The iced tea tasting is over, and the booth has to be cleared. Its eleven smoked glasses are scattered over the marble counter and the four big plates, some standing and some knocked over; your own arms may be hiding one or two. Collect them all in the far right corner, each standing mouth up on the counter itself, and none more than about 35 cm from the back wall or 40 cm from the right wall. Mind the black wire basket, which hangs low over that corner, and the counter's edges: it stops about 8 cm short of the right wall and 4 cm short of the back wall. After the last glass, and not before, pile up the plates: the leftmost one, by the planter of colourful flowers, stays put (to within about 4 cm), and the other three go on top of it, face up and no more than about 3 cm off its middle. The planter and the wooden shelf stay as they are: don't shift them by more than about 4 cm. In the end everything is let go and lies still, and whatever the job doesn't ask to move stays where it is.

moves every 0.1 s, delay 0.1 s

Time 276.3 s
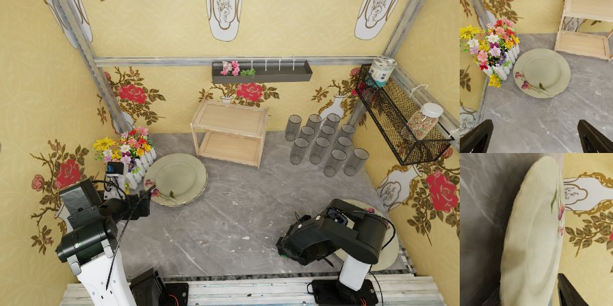C551 R597714324581541542540409511046 L430643333502561579600499498090

R496502505503499504500
R497502504502500503500
R498502502
R499501502
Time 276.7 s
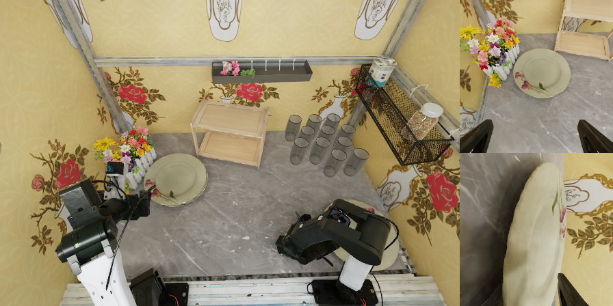C551 R596715325580542543542410510046 L430643333502561579600499498090

R499501501
hold
hold
hold
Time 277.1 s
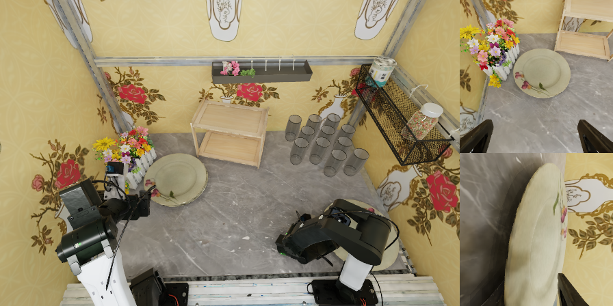C551 R596715325580542543543410510046 L430643333502561579600499498090

R499499500500500500460
R499499500500500500460
R500498500500500499475
R498503499501501502492
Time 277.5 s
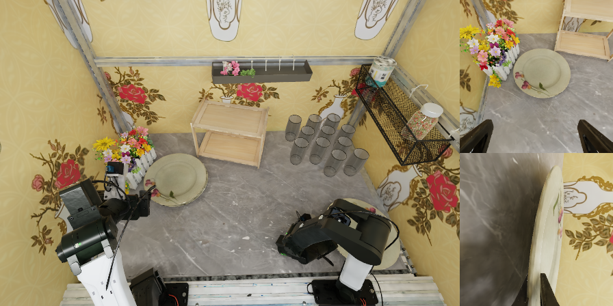C551 R597712326581538545537408512007 L430643333502561579600499498090

R495508499502502506494
R494511499503503508495
R494494503503504506495
R495477507504504502495
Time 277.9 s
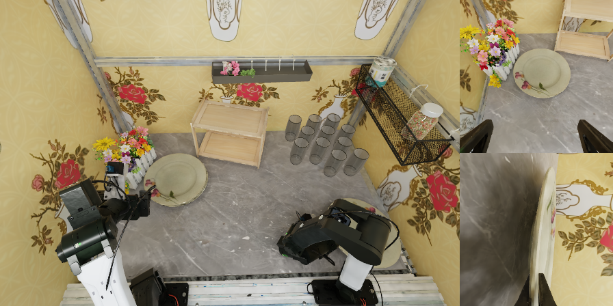C551 R597711326581537545535407513006 L430643333502561579600499498090

R494458520505503496495
R496443531505501489496
R501443533503499483496
R505444531501495480496
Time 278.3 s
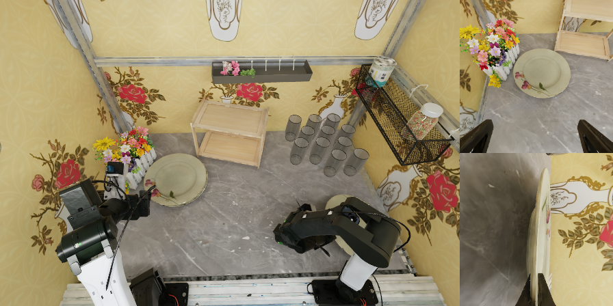C551 R593704333582541539545411499004 L430643333502561579600499498090

R510451521496491476496
R513456512492488473496
R514459508491486471496
R514459508491486472496
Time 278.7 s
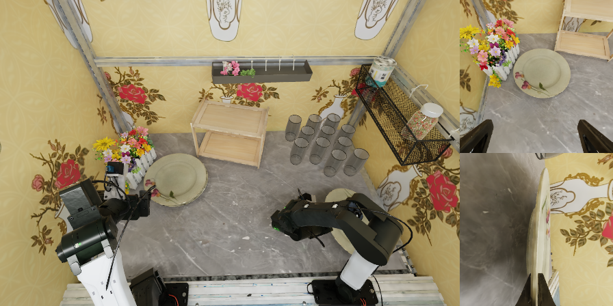C551 R592702336583543536548413494004 L430643333502561579600499498090

R513460508491486472496
R513460508491485472496
R512461509491486473496
R511463509492486475496
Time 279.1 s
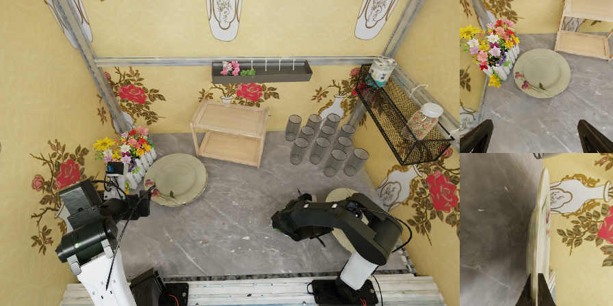C551 R593700336584540537544410496004 L430643333502561579600499498090

R509467508493488478496
R507471507495489481496
R505475506496491484496
R504479505496492487496
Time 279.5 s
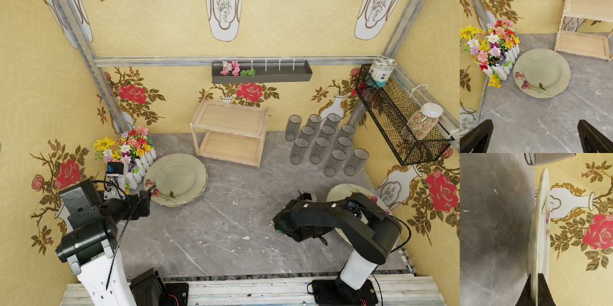C551 R594696337586532541534406501004 L430643333502561579600499498090

R503484503497494490496
R502488502498496493496
R502492500498498496496
R501497499
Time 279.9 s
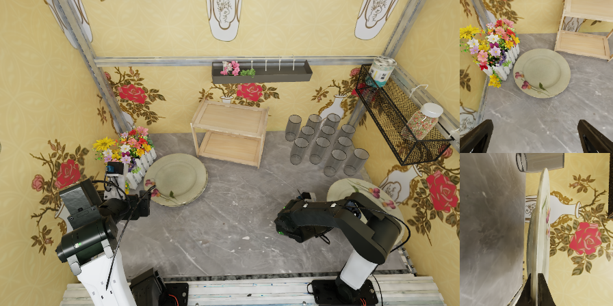C551 R595692338586525545525403505004 L430643333502561579600499498090

hold
hold
R500502499
R500502499
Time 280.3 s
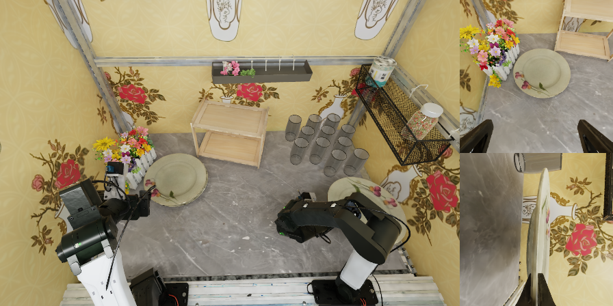C551 R595692338586524545524403506004 L430643333502561579600499498090

R500502499
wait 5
R486502495499494504496
R471503492497486507496
R462503490496481508496
R461504490496479508496
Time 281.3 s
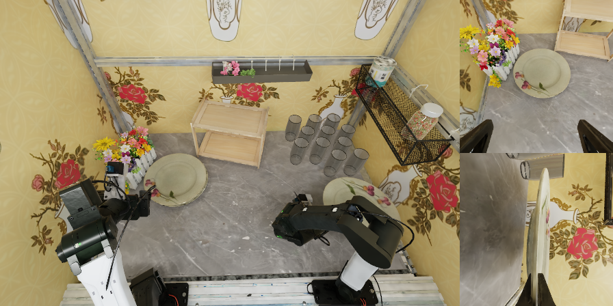C551 R587691337578529556529405510004 L430643333502561579600499498090

R466504492495480506496
R467505493495480505496
R466503496497478504496
R464501499498477503496
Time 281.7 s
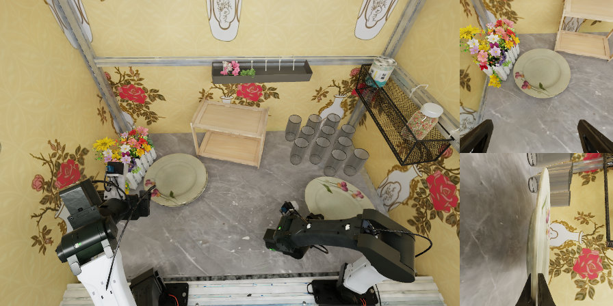C551 R576691334561537570532408521004 L430643333502561579600499498090

R462499501500476503496
R460496503502475504496
R458494504505475504496
R456491505507475505496
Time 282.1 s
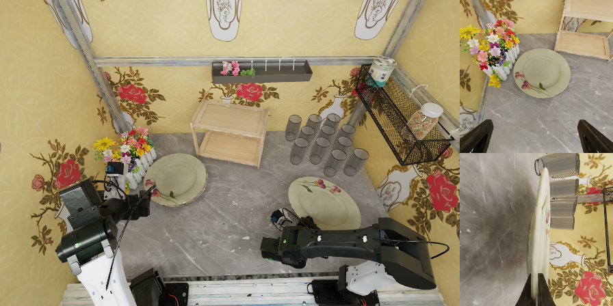C551 R565691333541543581530410532004 L430643333502561579600499498090

R451488505509474505496
R446485505512473507496
R442483506514474509496
R439480506517475511496
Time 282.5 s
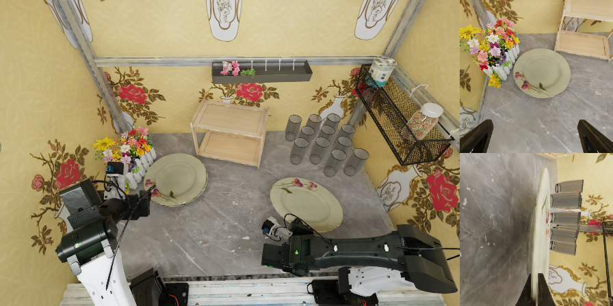C551 R554691331517545588521412542004 L430643333502561579600499498090

R437476506519477512496
R435471505520479514496
R445467507519486517496
R445462506519487520496
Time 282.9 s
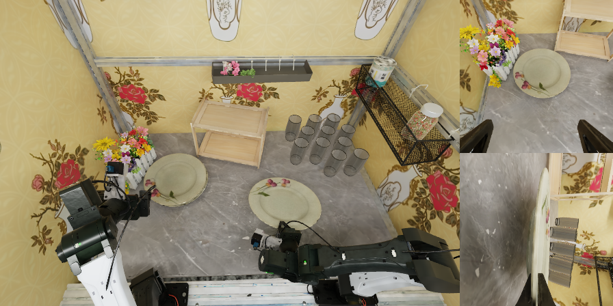C551 R540693330494542591506409542004 L430643333502561579600499498090

R443459506518486522496
R450461505516489522496
R445458504515486524496
R439457502514483526496
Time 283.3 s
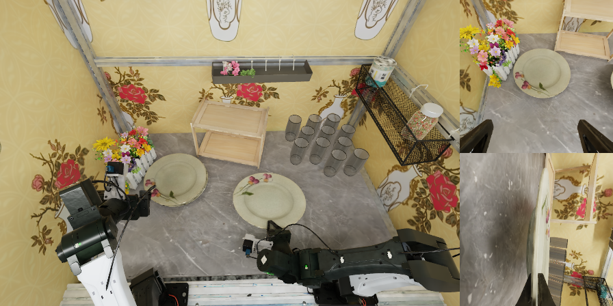C551 R531691330481534592499406534004 L430643333502561579600499498090

R435455501514479527496
R431452500513475528496
R440452500511479529496
R437447500512475530496
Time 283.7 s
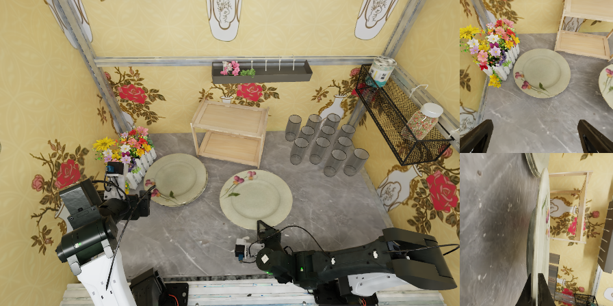C551 R521692330467530590491405529004 L430643333502561579600499498090

R448447501510480531496
R446442501511477532496
R455441500510481533496
R451437499510477533496
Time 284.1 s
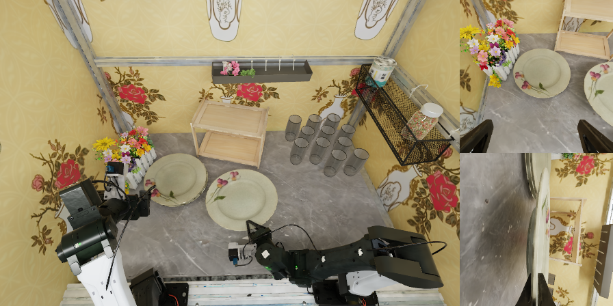C551 R513693331454529584485404525004 L430643333502561579600499498090

R459436497509481534496
R465435497508485534496
R459430497510481535496
R462429498509484536496
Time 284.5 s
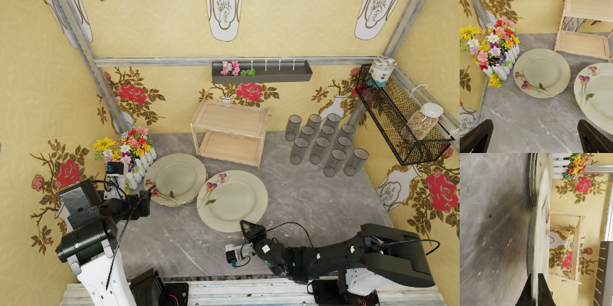C551 R508694331446530578481405524004 L430643333502561579600499498090

R465429498509486536496
R469426496509489537496
R471422497509491538496
R473422498509493539496
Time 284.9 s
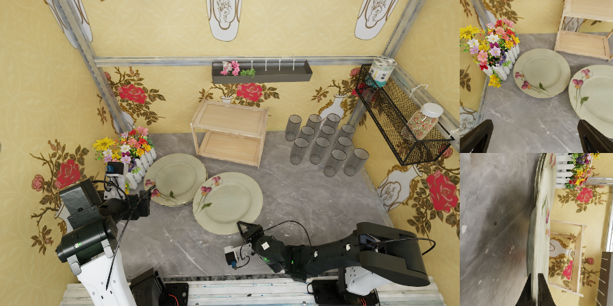C551 R506696331441532574478405523004 L430643333502561579600499498090

R474422499508493539496
R475423499508494538496
R478426500508495536496
R481428501508497535496
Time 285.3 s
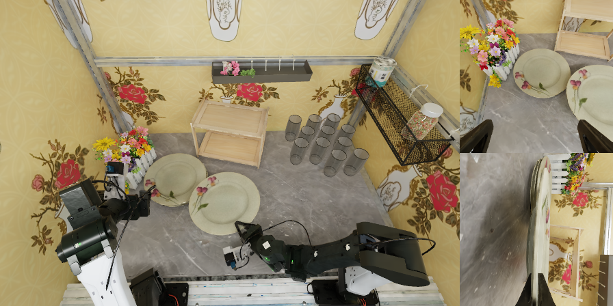C551 R503693330437529572481404523004 L430643333502561579600499498090

R474430504510491532496
R467433507511484529496
R461438510511477525496
R458444508511472521496
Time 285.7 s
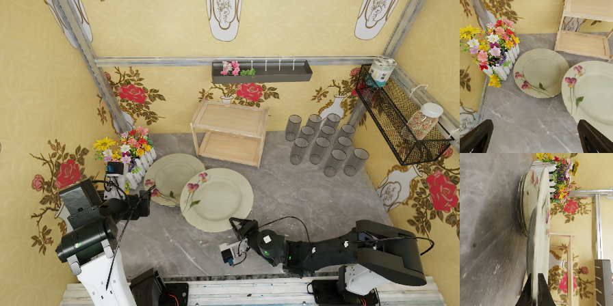C551 R497688333428524566487403521004 L430643333502561579600499498090

R457450507510470518496
R456453506510468516496
R458459511508469513496
R460464515508470511496
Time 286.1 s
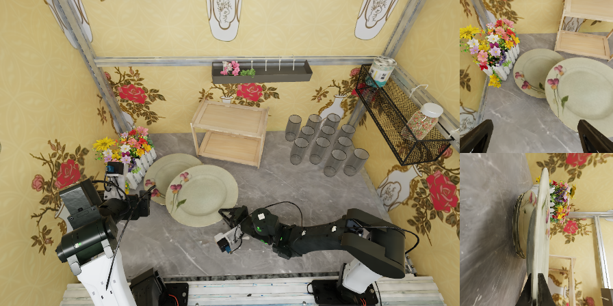C551 R488688340416526547481404521004 L430643333502561579600499498090

R469464510508475511496
R473466513509479511496
R475467518509482511496
R474467523509483512496
